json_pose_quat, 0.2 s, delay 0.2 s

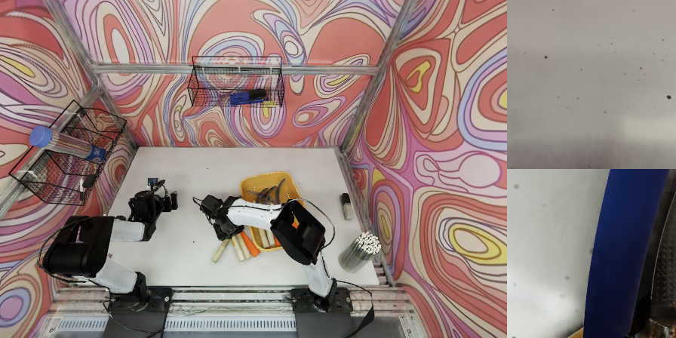R 229 22 47, 15 7 -99, 43 -90 0, 36. L 383 307 85, 89 4 -45, 4 -100 0, 93. Camera -139 -72 883, 64 0 -77, 0 -100 0
{"right": {"position": [0.229, 0.022, 0.047], "rotation": [0.018, -0.971, -0.222, -0.083], "gripper": 0.036}, "left": {"position": [0.383, 0.307, 0.085], "rotation": [0.012, -0.851, -0.018, -0.525], "gripper": 0.093}}

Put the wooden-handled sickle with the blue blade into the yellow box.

{"right": {"position": [0.235, 0.017, 0.038], "rotation": [0.012, -0.970, -0.225, -0.088], "gripper": 0.038}}
